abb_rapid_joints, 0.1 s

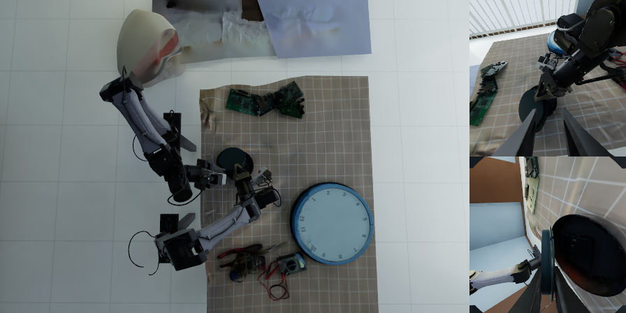R joints 26 118 83 -45 -56 14, 303 80 103, -28 79 -54, 14 -52 -84, 18. L joints -61 63 50 -38 -44 -36, 241 48 208, 82 -4 -56, -11 -99 -9, 39. Camera 291 49 1027, 0 8 -100, 100 0 0
T_ROB_R: MoveAbsJ [26.3,117.9,83.5,-45.4,-55.8,13.9], vmax, fine, tool0;
T_ROB_R: g_MoveTo 18.3;
T_ROB_L: MoveAbsJ [-60.9,63.4,49.8,-37.9,-43.7,-35.7], vmax, fine, tool0;
T_ROB_L: g_MoveTo 38.8;

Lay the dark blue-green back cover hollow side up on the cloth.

T_ROB_R: MoveAbsJ [19.0,113.6,78.6,-50.0,-64.5,38.7], vmax, fine, tool0;
T_ROB_R: g_MoveTo 0.0;
T_ROB_L: MoveAbsJ [-58.8,65.7,49.3,-33.5,-42.8,-33.8], vmax, fine, tool0;
T_ROB_L: g_MoveTo 37.7;
